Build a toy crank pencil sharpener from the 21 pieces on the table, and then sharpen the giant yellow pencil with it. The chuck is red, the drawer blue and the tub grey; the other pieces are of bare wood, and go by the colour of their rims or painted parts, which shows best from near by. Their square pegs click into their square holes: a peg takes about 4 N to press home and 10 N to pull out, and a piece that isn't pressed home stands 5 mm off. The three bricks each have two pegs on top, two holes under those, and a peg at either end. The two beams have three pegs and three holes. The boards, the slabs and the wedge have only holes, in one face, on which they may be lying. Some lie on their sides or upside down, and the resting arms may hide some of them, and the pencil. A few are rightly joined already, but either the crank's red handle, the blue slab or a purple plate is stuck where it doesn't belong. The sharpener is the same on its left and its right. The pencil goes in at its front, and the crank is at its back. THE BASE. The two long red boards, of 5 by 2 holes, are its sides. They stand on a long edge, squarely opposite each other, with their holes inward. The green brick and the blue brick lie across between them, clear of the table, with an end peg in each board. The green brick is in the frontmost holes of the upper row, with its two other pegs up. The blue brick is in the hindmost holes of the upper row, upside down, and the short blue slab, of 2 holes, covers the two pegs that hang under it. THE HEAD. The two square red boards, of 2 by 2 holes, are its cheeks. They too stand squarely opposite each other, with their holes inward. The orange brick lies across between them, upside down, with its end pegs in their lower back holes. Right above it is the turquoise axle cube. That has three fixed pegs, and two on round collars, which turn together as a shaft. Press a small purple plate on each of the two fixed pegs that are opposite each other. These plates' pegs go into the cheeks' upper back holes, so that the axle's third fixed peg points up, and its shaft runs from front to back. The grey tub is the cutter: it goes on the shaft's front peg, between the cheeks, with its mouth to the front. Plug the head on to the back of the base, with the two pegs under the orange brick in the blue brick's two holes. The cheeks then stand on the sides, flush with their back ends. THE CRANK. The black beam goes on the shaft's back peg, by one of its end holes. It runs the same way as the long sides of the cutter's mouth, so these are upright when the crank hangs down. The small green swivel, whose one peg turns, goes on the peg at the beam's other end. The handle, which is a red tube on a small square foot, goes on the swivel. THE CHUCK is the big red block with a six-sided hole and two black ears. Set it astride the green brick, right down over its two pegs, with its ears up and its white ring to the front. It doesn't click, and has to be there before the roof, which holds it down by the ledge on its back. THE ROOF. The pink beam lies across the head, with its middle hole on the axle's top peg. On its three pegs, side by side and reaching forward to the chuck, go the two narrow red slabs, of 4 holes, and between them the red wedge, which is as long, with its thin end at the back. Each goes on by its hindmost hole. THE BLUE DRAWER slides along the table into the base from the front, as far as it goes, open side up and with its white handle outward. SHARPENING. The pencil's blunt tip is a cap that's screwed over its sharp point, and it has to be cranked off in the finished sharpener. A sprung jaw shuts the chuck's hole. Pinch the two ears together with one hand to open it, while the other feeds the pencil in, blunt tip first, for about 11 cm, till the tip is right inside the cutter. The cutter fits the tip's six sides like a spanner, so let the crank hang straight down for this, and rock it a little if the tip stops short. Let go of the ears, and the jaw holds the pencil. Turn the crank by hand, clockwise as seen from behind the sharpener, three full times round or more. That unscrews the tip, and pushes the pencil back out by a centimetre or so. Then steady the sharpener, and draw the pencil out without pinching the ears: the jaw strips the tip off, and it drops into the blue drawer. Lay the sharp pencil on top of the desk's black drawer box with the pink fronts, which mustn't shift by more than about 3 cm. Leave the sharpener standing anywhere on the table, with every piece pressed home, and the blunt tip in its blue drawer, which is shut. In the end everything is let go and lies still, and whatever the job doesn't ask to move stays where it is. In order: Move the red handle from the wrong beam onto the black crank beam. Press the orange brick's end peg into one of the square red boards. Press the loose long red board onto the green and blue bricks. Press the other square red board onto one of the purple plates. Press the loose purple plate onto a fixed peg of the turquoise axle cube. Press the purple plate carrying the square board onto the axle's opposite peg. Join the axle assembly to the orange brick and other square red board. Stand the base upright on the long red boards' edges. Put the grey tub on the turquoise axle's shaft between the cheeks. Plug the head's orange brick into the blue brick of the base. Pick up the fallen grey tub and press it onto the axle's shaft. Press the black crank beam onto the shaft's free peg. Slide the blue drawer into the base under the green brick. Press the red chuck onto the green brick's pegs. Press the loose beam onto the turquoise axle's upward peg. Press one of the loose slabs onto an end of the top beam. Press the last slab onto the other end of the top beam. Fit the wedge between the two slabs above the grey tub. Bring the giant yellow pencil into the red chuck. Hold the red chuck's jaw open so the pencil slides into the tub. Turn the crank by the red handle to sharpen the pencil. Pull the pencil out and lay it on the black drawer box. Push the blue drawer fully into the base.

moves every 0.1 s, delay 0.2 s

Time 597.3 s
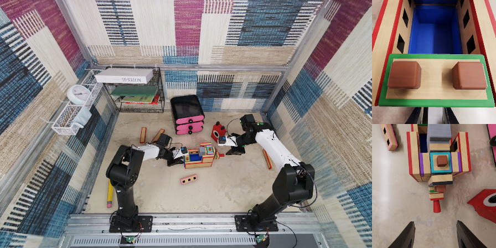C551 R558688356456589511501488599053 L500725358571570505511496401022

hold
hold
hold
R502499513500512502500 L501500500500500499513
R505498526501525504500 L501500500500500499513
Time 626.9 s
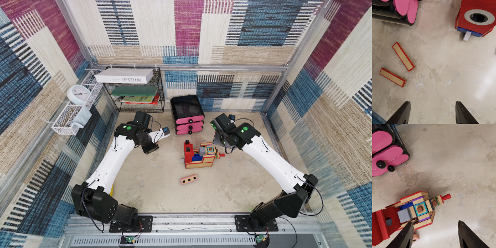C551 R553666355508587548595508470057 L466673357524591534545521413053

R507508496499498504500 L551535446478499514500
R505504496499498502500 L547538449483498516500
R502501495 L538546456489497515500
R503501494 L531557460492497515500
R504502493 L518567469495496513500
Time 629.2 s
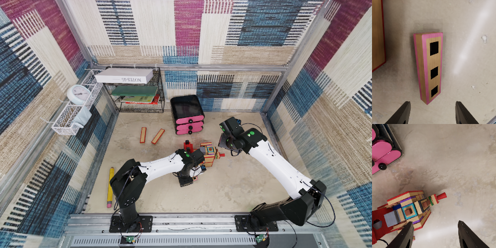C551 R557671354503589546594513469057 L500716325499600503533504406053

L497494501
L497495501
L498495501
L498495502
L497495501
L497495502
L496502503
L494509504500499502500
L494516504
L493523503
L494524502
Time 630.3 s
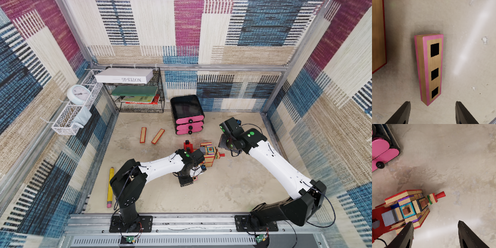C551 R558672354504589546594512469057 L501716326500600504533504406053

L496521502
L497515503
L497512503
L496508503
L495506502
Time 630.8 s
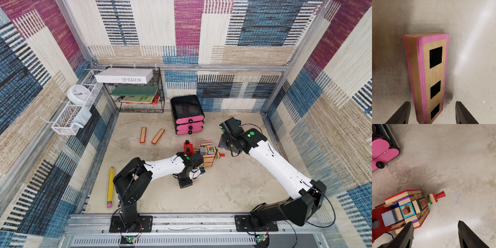C551 R558672354504589546594512469057 L500724326499600503534503406053

L494504502
L494504501
L493504500
L493504500
L493504500
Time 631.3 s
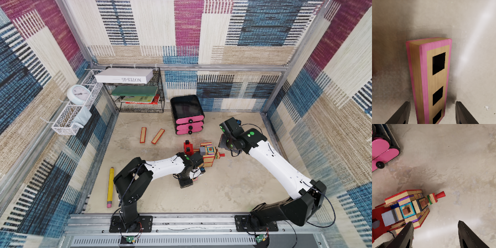C551 R558672354504589546594512469057 L500725327500600504534504406053

L493504500
L493504500
L493504499
L494503499
L496502499
L497501500
L497501500
L497500500
L497500500
L497500500
L497500500
L497500500
L497500500
L498500499
hold
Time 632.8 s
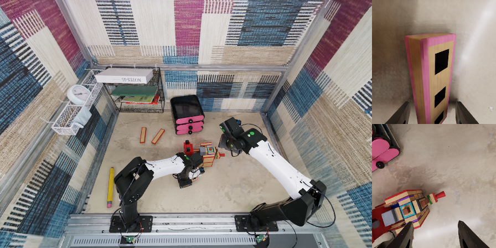C551 R558672354504589546594512469057 L499725327498600504534504406053

hold
hold
L500500499500500500460
L500500499500500500460
L500500499500500500464
L500500499500500500468
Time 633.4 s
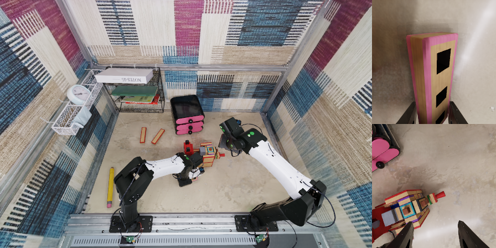C551 R558672354504589546594512469057 L499725327498600504534505406034

L500500499500500500468
L500500499500500500468
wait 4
R495492500497496506500 L500491500
R489485500493492512500 L501482501
R482468500491486521500 L502467502501500499490
R474455500490481528500 L505452504502500497490
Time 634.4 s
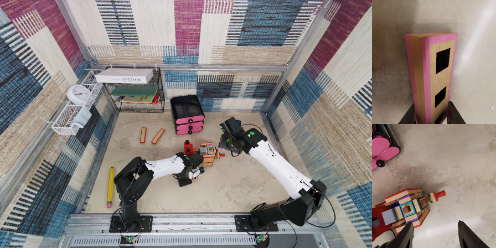C551 R558672353503589545594512470057 L499725327498600504534505406032

R470450495490477532500 L513436512508499488490
R468450489490473534500 L519427516513498481490
R469457485492474531500 L523420519519498474490
R471461485494476528500 L527418523522498470490
R472476488496481521500 L530416526524499466490
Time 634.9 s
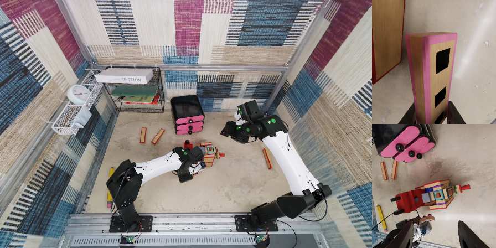C551 R553652355463585536588545485057 L501709329505599510534508406032

R473487494497485516500 L533413529525500463490
R476500499498490511500 L534410534526504461490
R479507504498493507500 L536408538527508460490
R484507506500496504500 L536409544531515462490
R487503507501497503500 L536408547536521464490
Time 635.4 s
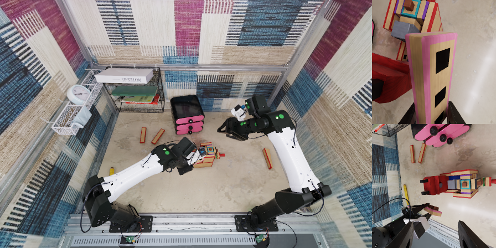C551 R546646352440576525578563497057 L508683337539586533540517410032

R489500507501498503500 L531406551544527468490
R492499507501498503500 L526403552551531471490
R492500506501499503500 L517406550559534477490
R492500506501498503500 L511412547564535483490
R492500506501498503500 L506424538568534489490
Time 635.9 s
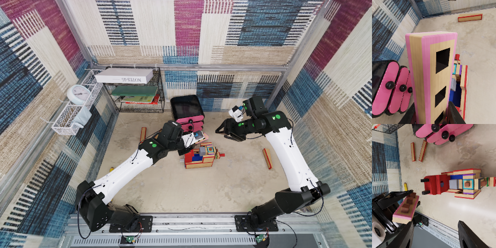C551 R544647352439575524577563498057 L514661354569556546533533412032

R493499505501498503500 L502430529571533493490
R493499505501499503500 L510444516573535496490
R493499505 L517458507573536499490
R493499505 L534480496560534499490
R493498505 L545493488547531499490
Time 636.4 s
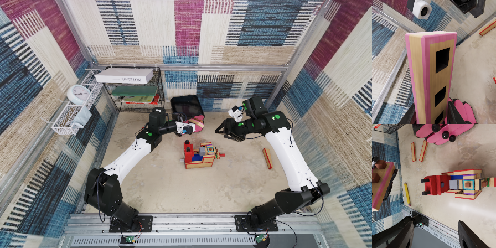C551 R544647353438575524577564498057 L515645373591514539510584447032

R493498505 L544496482535526497490
R493498505 L542495479528522497490
R494498504 L531491481522517496490
R494498504 L524489486519513495490
R493498504 L517487490515510495490
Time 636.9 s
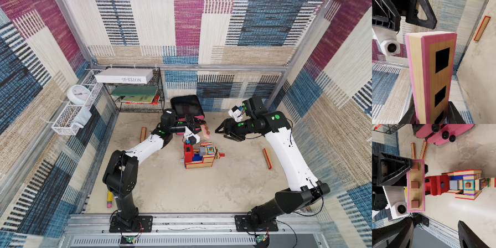C551 R544647353438575524577564498057 L530654371599505511497598480032

R493498504 L514487492513509495490
R493498504 L512486492512508496490
R494498505 L512486492511507496490
R494498504 L510484493510506496490
R494499504 L507483495508505496490
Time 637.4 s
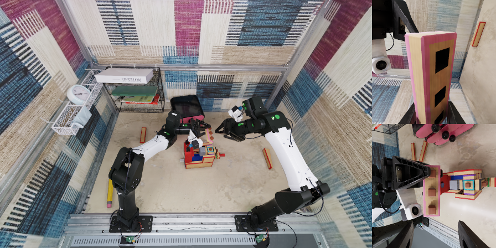C551 R544647353438575524577564498057 L535657368600504503496599488032

R494499504 L505482497508504496490
R495499503 L503481497508504496490
R495499503 L503482497507504496490
R495500503 L503483497507504496490
R495500503 L503483497506503496490
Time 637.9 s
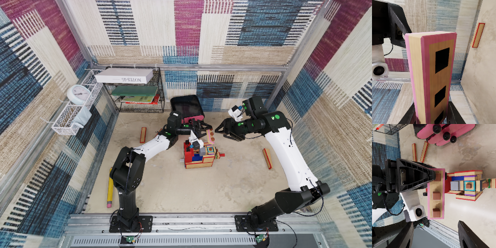C551 R544647353438574525577564498057 L536657367600504502496599490032

R495500503 L503483497506503496490
R495500503 L503483498506503496490
R495500503 L503483498506503496490
R495500503 L503483498506503496490
R496500502 L503483498506503496490
R496501502 L503483498506503496490
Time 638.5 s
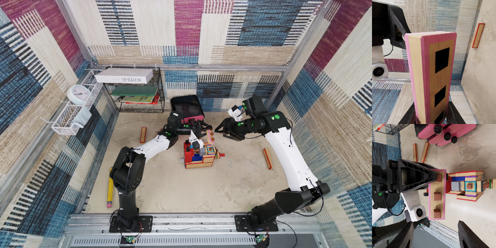C551 R543647353437574525576565499057 L536657367600504501496599490032

R496501502 L503485497506503496490
R496501502 L502490497504502497490
R497501502 L502496498
R497500503 L502499499
R497501502
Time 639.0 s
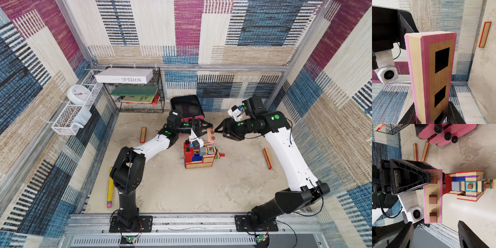C551 R543647353437574525576565499057 L537653366600500499500600497032

R498501502
R498501503
R498501502
R498501502
R498501502
R498501502
R498501502
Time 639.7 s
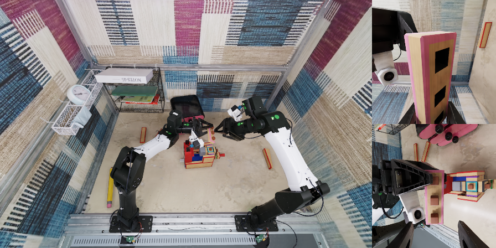C551 R543647353437574525576565499057 L537653366600500499500600497032

R494507503499498502500
R490514504498497503500
R486519505498497503500
R483518506499498502500
R483514508
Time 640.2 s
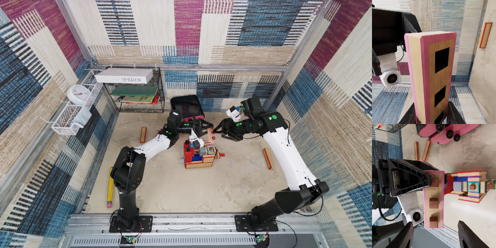C551 R541650354435573522575566499057 L537653366600500499500600496032

R484511509
R489508509
R492507508
R496505507
R499504506
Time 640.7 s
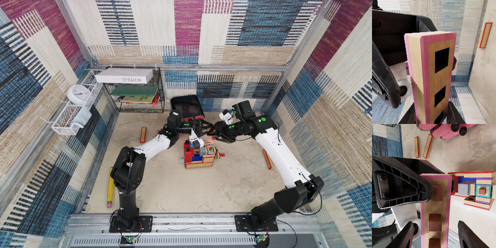C551 R535655355433572519573568501057 L537653366600500499500600496032

R501503505
R502503504
R502503503
R502503503
R501502502
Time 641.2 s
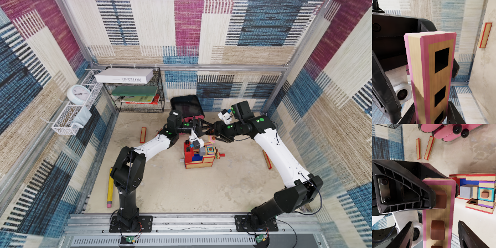C551 R534656356433571521573568501057 L537653366600500499500600496033

R501502501
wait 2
R503499502501501497500
R504496504502502495500
R504496503501502495500
R503495501501501497500
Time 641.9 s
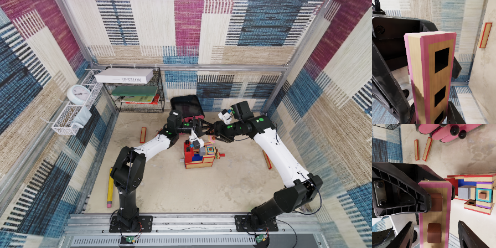C551 R535657357434572521574567500057 L537653366600500499500600496033

R503496498
R503496498
R502496498
R502496498
R502496498
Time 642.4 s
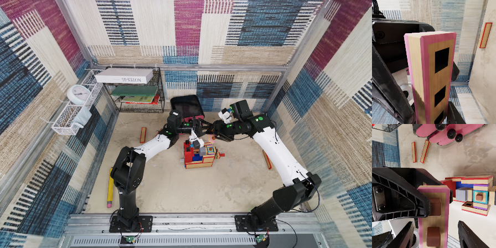C551 R535656358437574523576565500057 L537653366600500499500600496033

R502496498
R502495498
R502496498
R502496498
R502496498
R502496498
R502496498500500499460
R502495498501500499460
R501496499501500500461
R502499500501500499470
R502499500500500499470
R502499500501500499470
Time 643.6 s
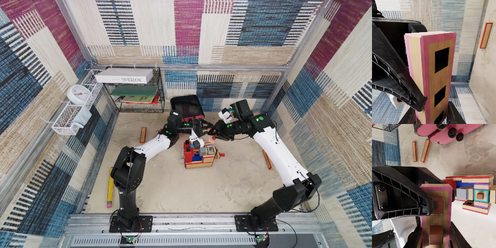C551 R535656357436574522576565500031 L537653366600500499500600496033

R502499499
R502499500
R502499500
R502499500
R502499500
R502499499
R502499499
R502499499
R502498499
R502499499
R502499499
R502498499
R502498499
R502498499 L499501499499500501522
R502499499 L499501499499500501522
R502499499 L500501499499500501520
R500497500
R500497500 L500498499
R500496500 L499498500
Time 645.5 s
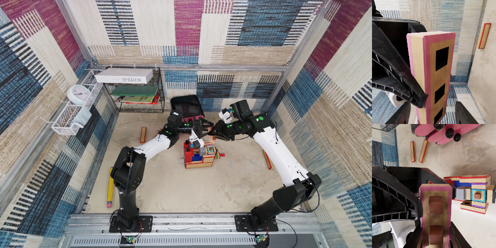C551 R536656357438575523577564499031 L537654366600500499499600496053

R499496500 L499497500
R499496500 L499497500
R499496500 L489497499
R499496500 L478497499
R499496500 L469497498
R499496500 L463493496
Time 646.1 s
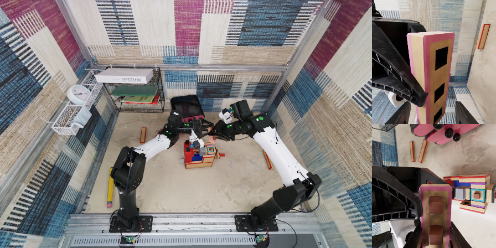C551 R536656357438575523577564499031 L537654366600501498499600495053

R499496500 L463487493504501498500
R499496500 L464486491504502498500
R499496500 L476487491504502498500
R499496500 L486488492504502498500
R499496500 L495489492504502498500
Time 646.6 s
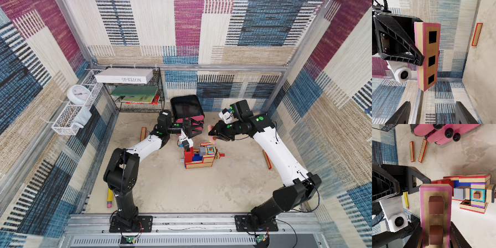C551 R536656357438575523577564499031 L524656368600502500498600492053

R499496500 L497490493504501498500
R499496500 L498490493503501499500
R499497500 L498490494503501499500
R499497500 L498490494503501499500
R499497500 L498490494
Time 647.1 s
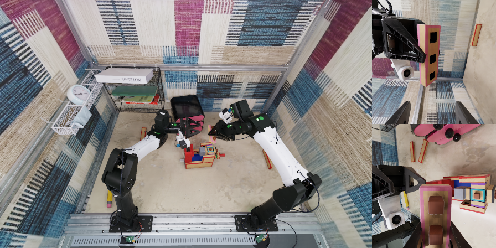C551 R536656357438575523577564499031 L522655367600501499499600493053

R499497500 L498490495
R499497500 L498490495
R499497500 L498490495
R499497500 L498490495
R499497500 L498490495
R499497500 L498490495
R499498500 L498491495
L499494497
L499499498
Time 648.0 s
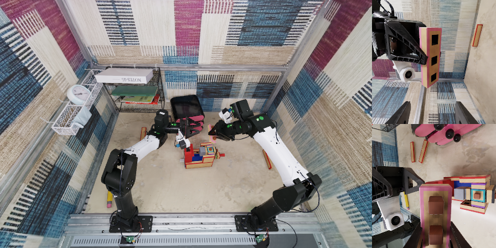C551 R536656357438575523577564500031 L521654366600500498499600495053

L500502500
L500502500
L500502500
L500502500
L500502500
L500502500
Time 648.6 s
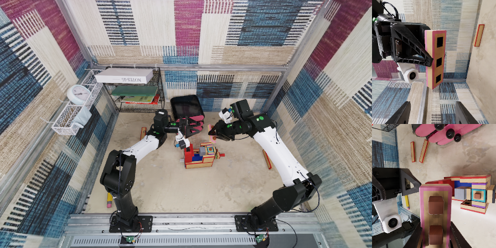C551 R535656357438575523577564500031 L521652366600500498500600496053

L500502500
hold
hold
hold
R501510501499501493490 L493500503498498500500
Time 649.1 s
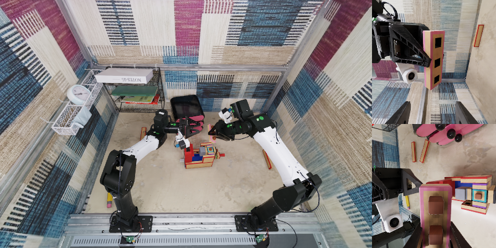C551 R535656358437574523576564500031 L521653366600500498500600496053

R501520503498501487490 L486500505497496501500
R503537504497501475490 L479498512491489502500
R506552505495500465490 L475495519486483504500
R512559504495499458490 L469498525478473508500
R519558502496499455490 L463505531471465511500
R523547500498498459490 L462512528471466512500
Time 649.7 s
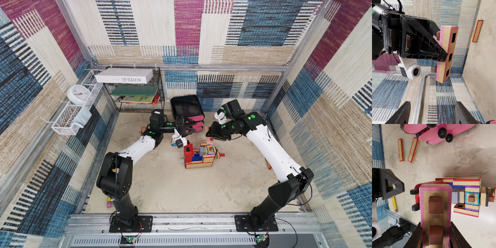C551 R533662359452585522587549502031 L516652368600503507498599490053

R525538499500498463490 L464516524473469511500
R523531499500498470490 L471516518478476509500
R520527499500499475490 L477513513483481507500
R516526499499500482490 L484506509489487505500
R514527498498500486490 L490500507494492503500
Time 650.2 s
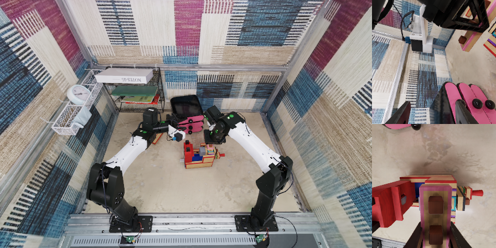C551 R535676359486597519599513506031 L504655377591522536493592462053

R512528497497501489490 L493495506497495501500
R509526498498501491490 L495492506499496500500
R507518499499501493490 L496491506500497499500
R506513499499500494490 L497490505500497499500
R506509499499500494490 L497490505501497499500
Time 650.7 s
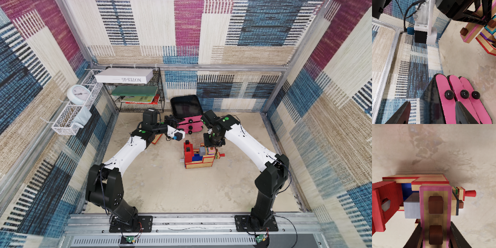C551 R537682359495598518600504506031 L502659377587529540492589455053

R506509498499500494490 L497490505
R507509497499501494490 L497490505
R507509497499501494490 L497490505
R507509497498501494490 L497489505
R507508496498501494490 L497489504
